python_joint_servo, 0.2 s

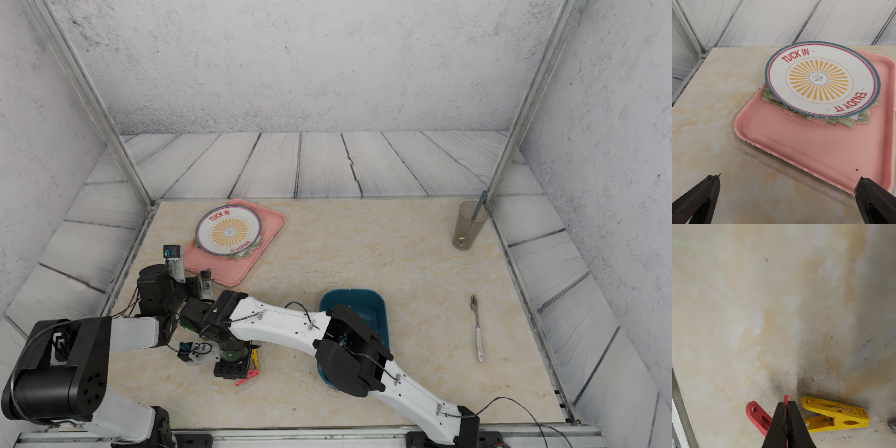R joints 70 141 126 -70 -7 -20, 157 170 39, -9 12 -99, 100 -1 -9, 4. L joints 3 88 26 34 0 1, 390 326 89, 89 5 -45, 4 -100 -2, 93. Camera -153 -57 875, 67 0 -74, -1 -100 0
right.servo_j([1.215, 2.466, 2.191, -1.219, -0.130, -0.348])
right.gripper.move(0.004)
left.servo_j([0.053, 1.532, 0.456, 0.593, 0.001, 0.024])
left.gripper.move(0.093)

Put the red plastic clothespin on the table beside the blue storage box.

right.servo_j([1.222, 2.491, 2.171, -1.208, -0.138, -0.366])
right.gripper.move(0.000)
left.gripper.move(0.094)
